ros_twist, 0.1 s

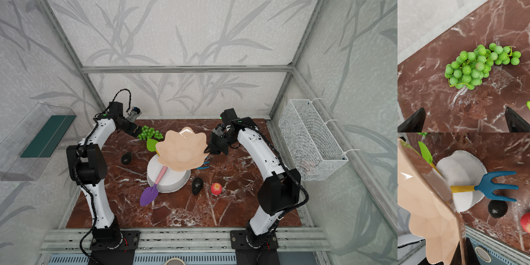R 311 -97 233, 3 66 -75, -16 -74 -65, 4. L 541 312 139, 55 -13 -82, -48 -86 -19, 93. Camera -126 -63 886, 64 0 -76, 0 -100 0

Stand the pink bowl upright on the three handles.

right_twist: {linear: {x: 0.001, y: 0.130, z: -0.013}, angular: {x: -0.02, y: -0.03, z: 0.14}}
right_gripper: {position: 0.000}
left_twist: {linear: {x: 0.016, y: 0.010, z: -0.092}, angular: {x: 0.13, y: -0.14, z: -0.63}}
left_gripper: {position: 0.093}
